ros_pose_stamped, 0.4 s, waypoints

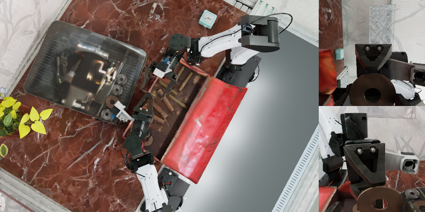R 212 -13 226, -1 100 -1, 100 1 -2, 74. L 215 14 226, 28 -96 -1, 2 -1 100, 51. Camera 102 123 1292, 6 -10 -99, -86 -51 0
right_pose: {position: {x: 0.2115, y: -0.0127, z: 0.2263}, orientation: {x: -0.505, y: -0.500, z: -0.491, w: 0.505}}
right_gripper: {position: 0.0737}
left_pose: {position: {x: 0.2151, y: 0.0139, z: 0.2260}, orientation: {x: 0.703, y: 0.108, z: 0.094, w: 0.696}}
left_gripper: {position: 0.0511}

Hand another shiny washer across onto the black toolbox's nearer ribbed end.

right_pose: {position: {x: 0.2179, y: -0.0064, z: 0.2300}, orientation: {x: -0.503, y: -0.498, z: -0.501, w: 0.498}}
right_gripper: {position: 0.0735}
left_pose: {position: {x: 0.2154, y: 0.0142, z: 0.2260}, orientation: {x: 0.703, y: 0.106, z: 0.095, w: 0.697}}
left_gripper: {position: 0.0397}
